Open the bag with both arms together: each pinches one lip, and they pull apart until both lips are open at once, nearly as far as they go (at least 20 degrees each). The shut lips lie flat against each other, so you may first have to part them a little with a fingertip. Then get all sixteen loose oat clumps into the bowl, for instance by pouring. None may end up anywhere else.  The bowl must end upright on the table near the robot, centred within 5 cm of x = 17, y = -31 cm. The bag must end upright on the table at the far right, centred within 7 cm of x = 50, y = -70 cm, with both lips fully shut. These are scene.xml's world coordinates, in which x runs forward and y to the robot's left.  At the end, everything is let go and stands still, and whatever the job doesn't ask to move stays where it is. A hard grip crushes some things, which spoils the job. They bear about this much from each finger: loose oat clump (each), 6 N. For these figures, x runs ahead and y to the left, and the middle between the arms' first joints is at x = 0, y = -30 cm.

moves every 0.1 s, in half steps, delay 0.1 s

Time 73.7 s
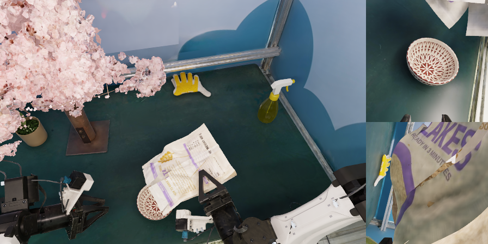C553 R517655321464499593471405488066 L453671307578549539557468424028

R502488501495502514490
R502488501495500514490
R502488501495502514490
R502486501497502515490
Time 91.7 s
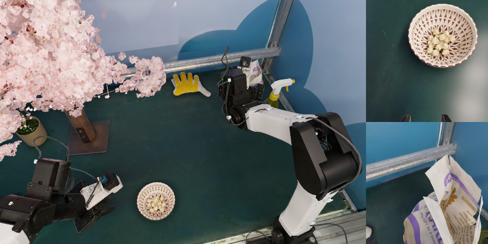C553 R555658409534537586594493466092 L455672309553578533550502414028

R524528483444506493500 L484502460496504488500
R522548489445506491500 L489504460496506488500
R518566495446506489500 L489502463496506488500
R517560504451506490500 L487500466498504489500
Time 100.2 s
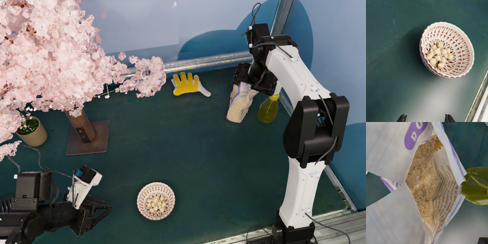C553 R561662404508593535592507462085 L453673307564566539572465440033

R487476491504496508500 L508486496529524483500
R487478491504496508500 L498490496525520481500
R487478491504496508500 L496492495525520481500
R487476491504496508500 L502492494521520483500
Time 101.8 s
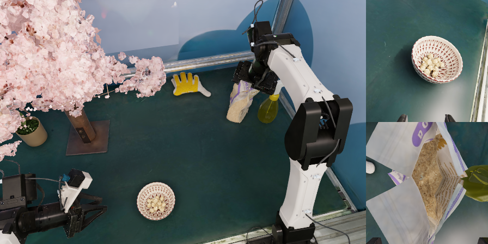C553 R560659403505593537592510462085 L451671308576552539559468426033

R497498498 L507500493503504495500
R497498498 L507500493503504495500
R497498498 L509500491503504495500
R497498498 L507498493503504495500
R497498498 L505496496505504496500
R497498498 L504496498505502496500
R497498498 L504496498
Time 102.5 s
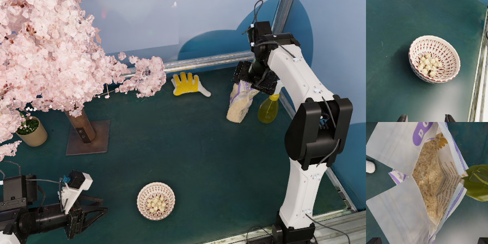C553 R560659403505593537592510462085 L452671307577551538558468426033

L503498500
L503496500
L503496500
hold
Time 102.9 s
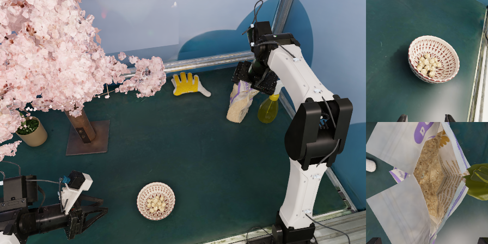C553 R560660403504593536592511463085 L452671307577550538558468425033

hold
hold
hold
hold
hold
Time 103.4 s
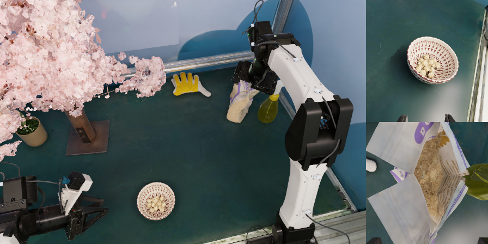C553 R560659403504593537592511463085 L452671307578549539558468425033

hold
hold
R500500500500502503508
R499500502500502507508
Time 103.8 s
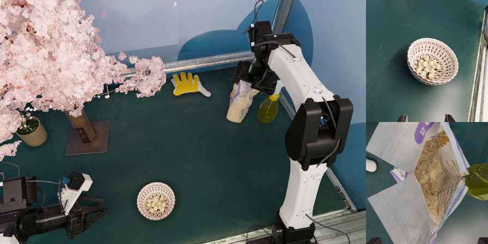C553 R560659403504593537592511463086 L453671307578549539557469424033

R499500502498506513505
R499500502496510519500
R499500502496512524500
R496502502496512527500
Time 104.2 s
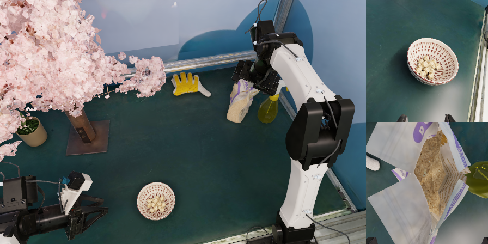C553 R560659402499593536591516461092 L453671307578549539557468424033

R492508501493512527500
R492508501493512527500
R491508503492514529500
R491510503492514529500
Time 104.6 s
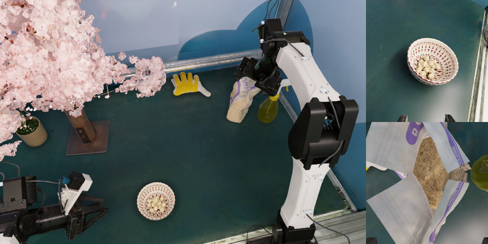C553 R560658402491593535586525456092 L453671307578549539557468424033

R491512503492514529500
R491516503491512528500
R491516503492510521500
R492518504492506514500
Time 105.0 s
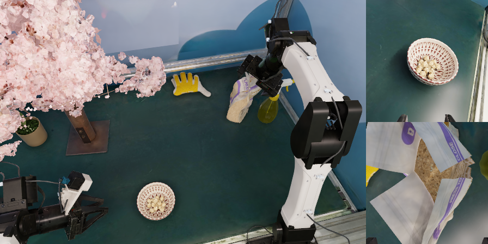C553 R560657402481592535580535451092 L453671307578549539557468424033

R492518504493504510500
R495520504494502505500
R497520505495504504500
R499520504493504503500
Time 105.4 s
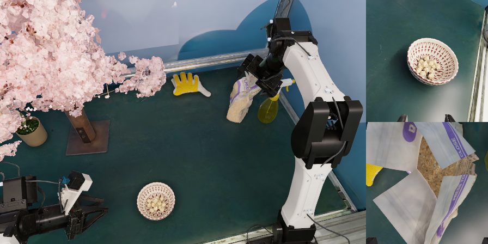C553 R559656402478591535578537450092 L453671307578549539557468424033

R499520504493504503500
R499520504493502503500
R499520504495502504500
R500520507495502504500
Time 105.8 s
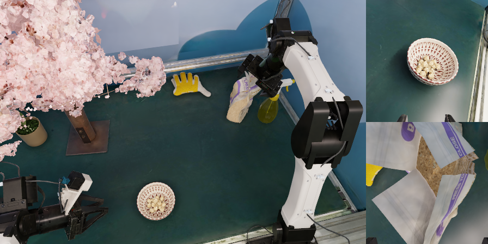C553 R559657402478591534578537449092 L453671307578549539557468424033

R500520507495502504500
R500520507494502501500
R500520507494502501500
R500520507494502501500
R501522506494502501500
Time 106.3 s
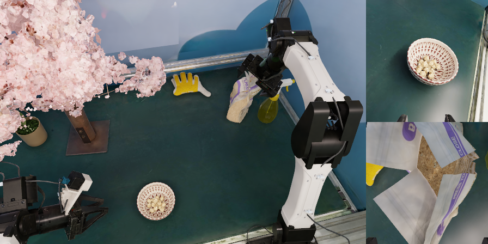C553 R559656402478591534578538450092 L453671307578549539557468424033

R501522506494502501500
R501522506494502501500
R509518519504508491500
R517514529514512480500
R516514526523514470500
R511510515528514463500
R500496507534512458500
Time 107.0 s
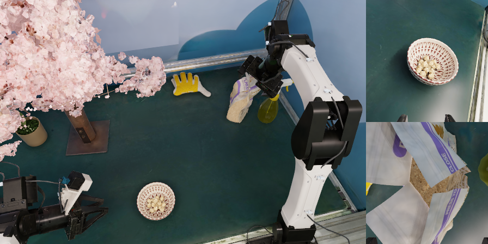C553 R561659404487591539579533448092 L453671307578549539557468424033

R498480510540512457500
R500480514544514458500
R500482517544514458500
R502490518546514459500
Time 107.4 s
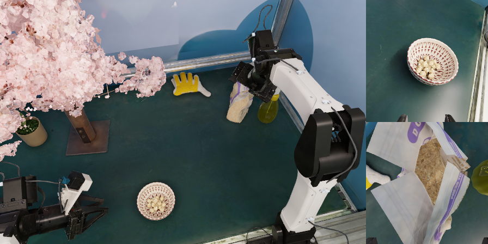C553 R558659401504585552584525452092 L453671307578549539557468424033

R500490522547512460500
R502494518549510461500
R502492518551508462500
R499490516552506463500
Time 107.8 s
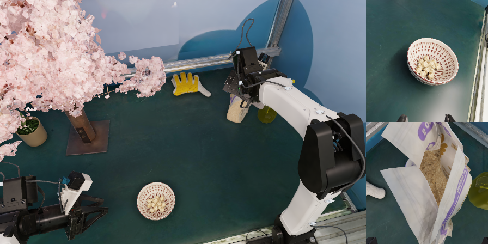C553 R556662401520573566588517455092 L453671307578549539557468424033

R494488515552506463500
R492488514552504468500
R492490514549504471500
R496490512547504474500
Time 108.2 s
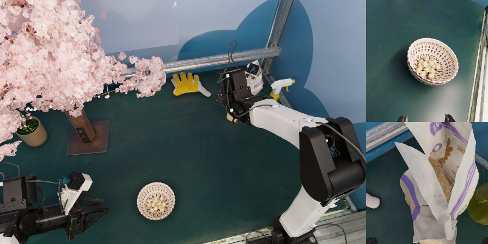C553 R554667400529556578591509460092 L453671307578549539557468424033

R495490511545502478500
R496498509543502481500
R495510507538500480500
R495522507534500482500
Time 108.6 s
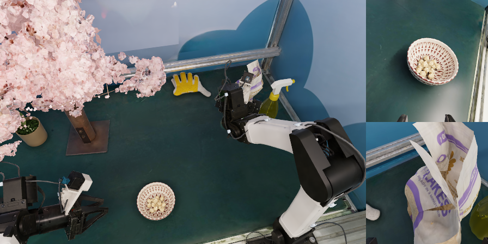C553 R553668401532538587593506463092 L453671307578549539557468424033

R497524505533500484500
R498522506532500486500
R501520506532500488500
R504528508530500489500
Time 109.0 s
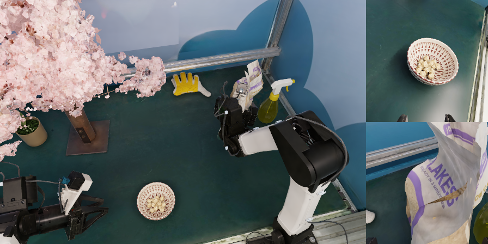C553 R553675402532525591594502466092 L453671307578549539557468424033

R509534509526500491500
R513540509519502491500
R515538510515502493500
R518532510511502495500
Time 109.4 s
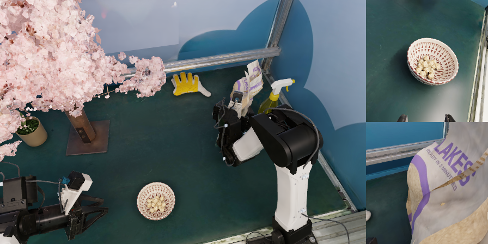C553 R552682404532516593595499468092 L453671307578549539557468424033

R513520506508502499500
R509514509508500499500
R507510515507500500500
R509516516
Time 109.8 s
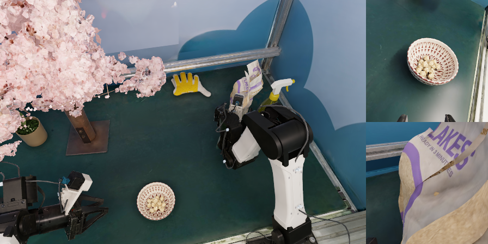C553 R554686405533513593594498467092 L453671307578549539557468424033

R510520514
R509520511
R509522511
R509522511501500498500
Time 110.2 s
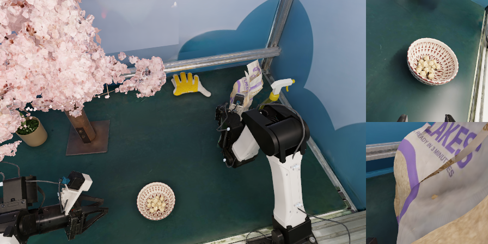C553 R556687407534512593594498466092 L453671307578549539557468425033

R506518509
R502516504
R502512501
R502512501
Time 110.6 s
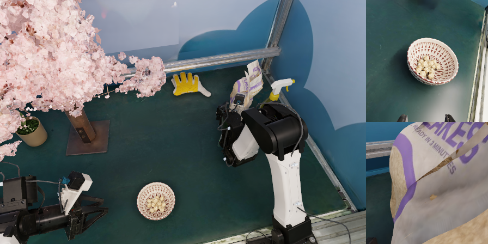C553 R557688409534512593594498466092 L453671307578549539557468425033

R502512501
R503512500
R503514500
R503514500
R503514500
R503514500
R503514500
R503514500
R503512500
R501504498
hold
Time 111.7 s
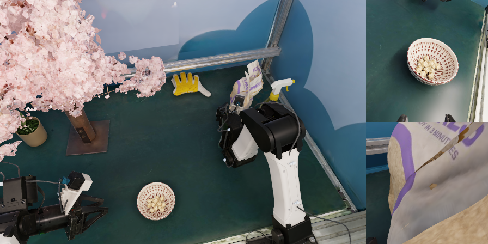C553 R557690409534512593594498466092 L453671307578549539557468425033

hold
hold
hold
hold
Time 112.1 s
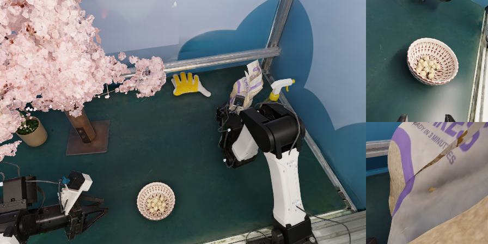C553 R557689409534511593594498466092 L453671307578549539557468425033

R500502500500500500460
R500502500500500500460
R501502498500500500460
R501502498500502500460
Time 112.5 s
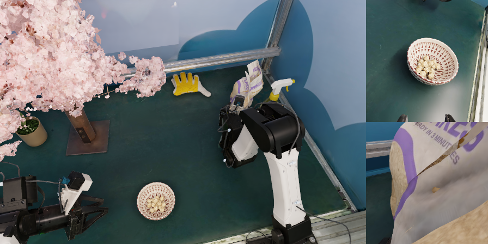C553 R557689409533511594594499467067 L453671307578549539557468425033

R501502498498502499460
R501502498498502499460
R500462503514502505490
R500420507526502511490
R491384496532500513490
R480348483539498517490
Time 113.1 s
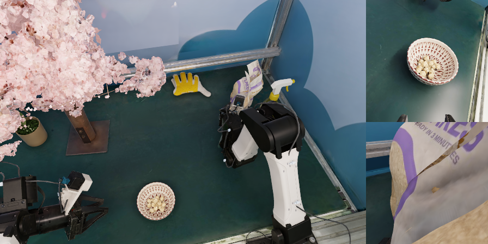C553 R557689409533511594594499466067 L453671307578549539557468425033

R481352485539498517490
R467358467536494518490
R457382450527490517490
R456402437520490517490
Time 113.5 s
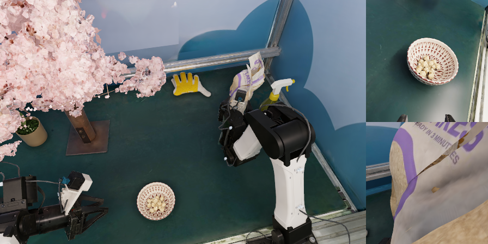C553 R554679406530506595595503470067 L453671307578549539557468425033

R454400434517488521490
R456398433517488529490
R463402435516488533490
R462408432513488538490
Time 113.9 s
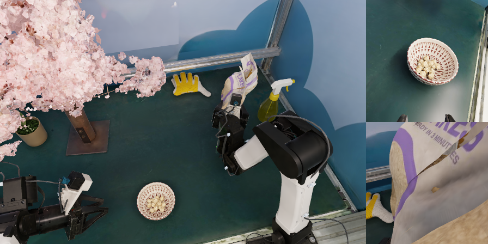C553 R545672396520509597598506479067 L453671307578549539557468425033

R462418432509486540490
R465428434507486539490
R465436434504488547490
R466444433501488552490
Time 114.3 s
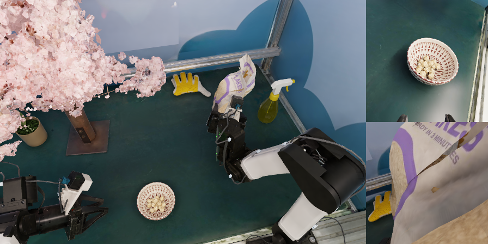C553 R538665386510513599597519488067 L453671307578549539557468425033

R464450429496490558490
R467454428494490561490
R469460432491494562490
R474464433488494562490
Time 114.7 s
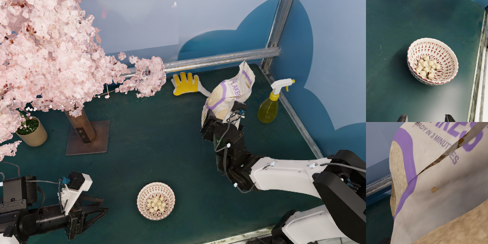C553 R531661375498520598592539494067 L453671307578549539557468425033

R477470435485498563490
R481470440485502563490
R487466462492506550490
R490460469493508549490
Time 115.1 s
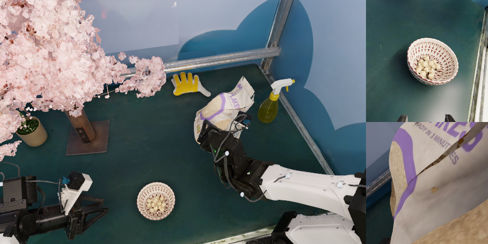C553 R527663364489532594582557491067 L453671307578549539557468425033

R491452472496510548490
R486440471499508550490
R487432484506508543490
R491432489506510541490
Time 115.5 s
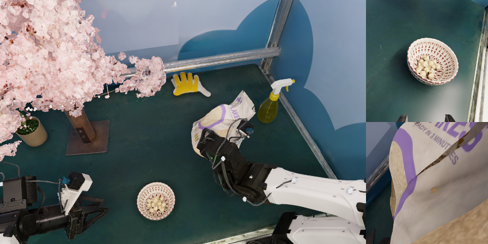C553 R526666359486540591574565483067 L453671307578549539557468425033

R491436491508510537490
R491434489508508537490
R491432489508508537490
R491432491508508537490
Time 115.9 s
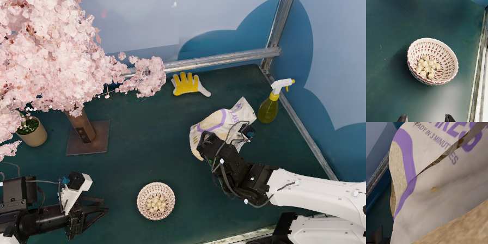C553 R525667356484542589568570479067 L453671307578549539557468425033

R490432490508508537490
R489432495509508533490
R493432500512506528490
R494430505514506525490
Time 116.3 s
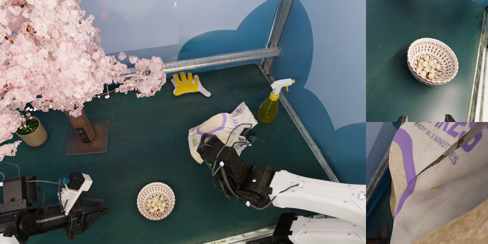C553 R524667353482545588563574475067 L453671307578549539557468425033

R495430507516506523490
R495432507516506523490
R495432507514506522490
R495432507515506520490
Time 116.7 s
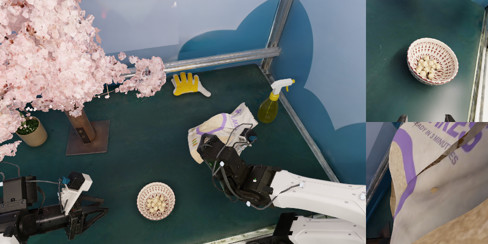C553 R524667353482545588562574475067 L453671307578549539557468425033

R496432509515506520490
R496430509517506521490
R494430508517506521490
R496428509517508521490
R496430509517508521490
R496430509517508521490
R496430509517508521490
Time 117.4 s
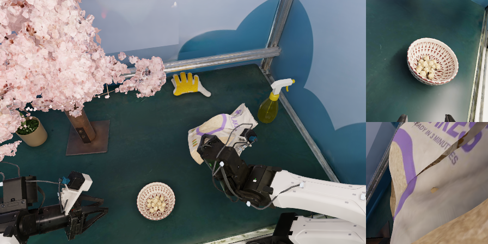C553 R524667353482545587562574475067 L453671307578549539557468425033

R500500500500500500490
hold
hold
R503482502507502505490
R504472505509504509490
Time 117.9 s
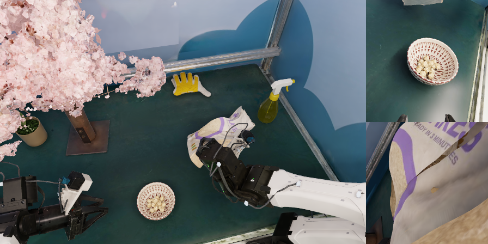C553 R523671352481550585565571473067 L453671307578549539557468425033

R503472507510506507490
R503470507510506510490
R503470507510506510490
R503460509518506510490
R500450510524504512490
R501430516537504514490
R501410520549504514490
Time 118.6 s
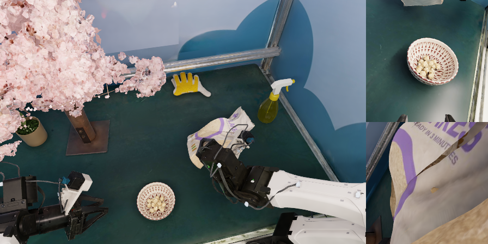C553 R523671352480549585566571475067 L453671307578549539557468425033

R500392522558506518490
R498380523563506522490
R498372523564506523490
R500366522566504524490
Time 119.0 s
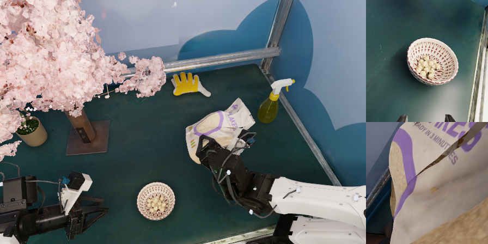C553 R522666354477532592566575490067 L453671307578549539557468425033

R499364519566502524490
R500368517566502524490
R502368511566500524490
R504364508568498525490
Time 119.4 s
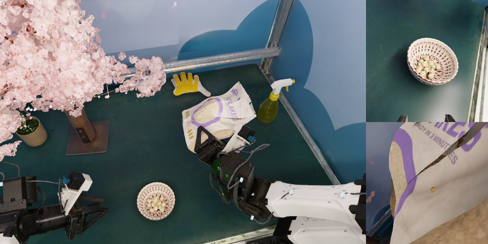C553 R520657357474509596564576510067 L453671307578549539557468425033

R505358503571496528490
R506356499571494528490
R507374490558492526490
R508394481544492524490
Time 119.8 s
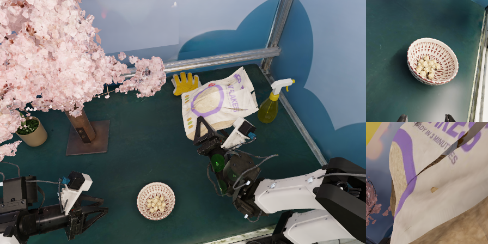C553 R520647361474485595563572529067 L453671307578549539557468425033

R508412479534492521490
R505432482526492518490
R504448483520492514490
R501456484518492513490
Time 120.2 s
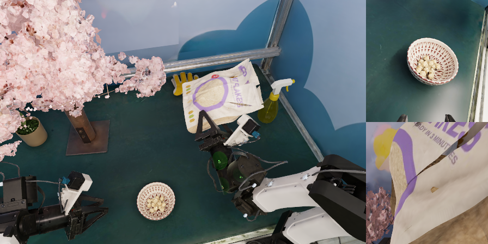C553 R521641360474476594559572535067 L453671307578549539557468425033

R500458486516494511490
R500458486516494511490
R500458486514492512490
R502456487515492513490
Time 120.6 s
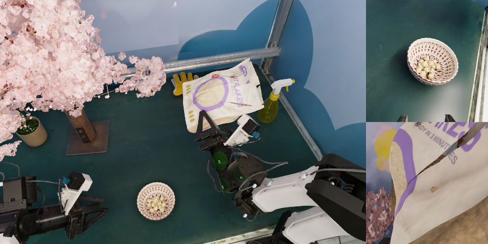C553 R521641360474476593560572535067 L453671307578549539557468425033

R500458486515492513490
R500458486514492512490
R500456486515492513490
R500458486515492513490
R500458486514492512490
R500500500500500500490
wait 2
R501488496504498505490
R502478494507498507490
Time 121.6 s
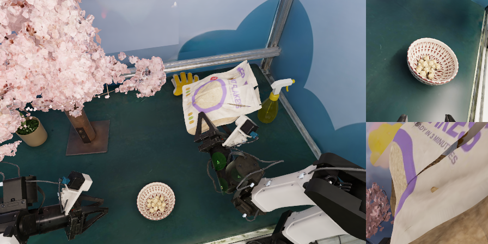C553 R520644361474479594563571533067 L453671307578549539557468425033

R502476494507498507490
R502476494509498509490
R504482491504498501490
R505490489502500494490
R509504484497504481490
R514512480493508471490
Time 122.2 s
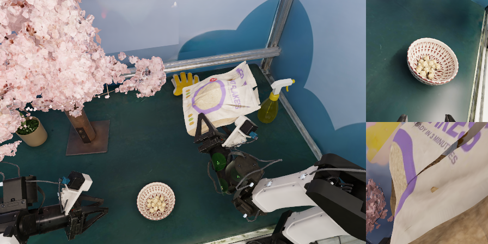C553 R521646360474482595566569531067 L453671307578549539557468425033

R513520478489508463490
R512528476488510458490
R512532479489510453490
R512536479489510449490
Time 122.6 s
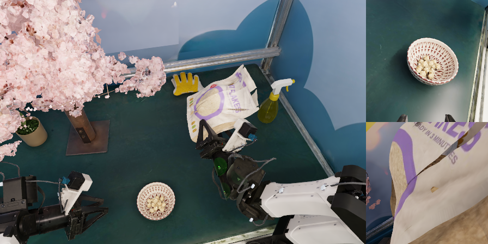C553 R523650358476492597578557524067 L453671307578549539557468425033

R514528480495508448490
R515518479499506448490
R515510479504504449490
R512506479504504449490
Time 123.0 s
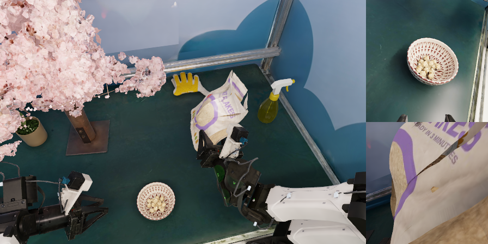C553 R524656355477504597592534520067 L453671307578549539557468425033

R512504479505504450490
R514504480507506449490
R515500479507506449490
R517500480508506450490
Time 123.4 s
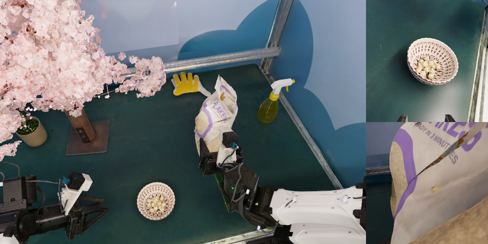C553 R524659351478509597597507521067 L453671307578549539557468425033

R518494478510504451490
R515492479513504450490
R516490477513502450490
R513490478513502450490
